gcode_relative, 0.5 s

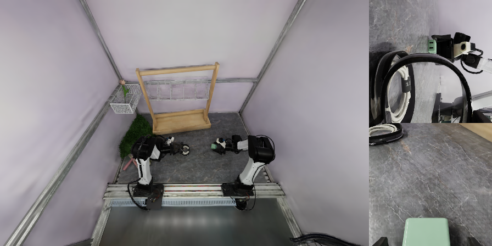R 328 -209 21, 31 85 -43, 94 -35 -2, 69. L 298 94 57, 21 -96 -17, -5 -18 98, 71. Camera -103 50 884, 63 1 -78, -1 -100 -1

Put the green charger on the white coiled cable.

T1 G91 G1 X0.4 Y-0.1 Z0.2 A0.2 B0.0 C0.0 S56.9
T2 G91 G1 X0.0 Y0.0 Z0.0 A0.0 B0.0 C0.0 S63.9
